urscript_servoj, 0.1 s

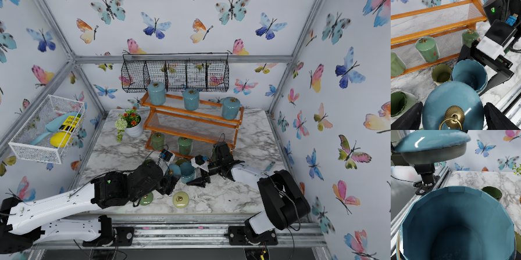R joints 25 87 39 3 -70 -41, 211 -31 151, -16 96 -23, 99 16 -2, 75. L joints -70 64 61 -40 -25 -22, 179 33 248, 63 -47 -61, -60 -80 1, 73. Camera -122 -59 872, 63 -1 -78, -1 -100 0
servoj([0.4302, 1.5099, 0.6737, 0.0586, -1.2177, -0.7195]) # right
rq_move(41) # right
servoj([-1.2252, 1.1170, 1.0652, -0.6955, -0.4441, -0.3883]) # left
rq_move(46) # left

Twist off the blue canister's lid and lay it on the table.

servoj([0.3151, 1.4018, 0.5742, 0.0844, -1.2045, -0.6901]) # right
rq_move(160) # right
servoj([-1.2516, 1.0459, 0.9974, -0.6791, -0.3468, -0.2930]) # left
rq_move(163) # left
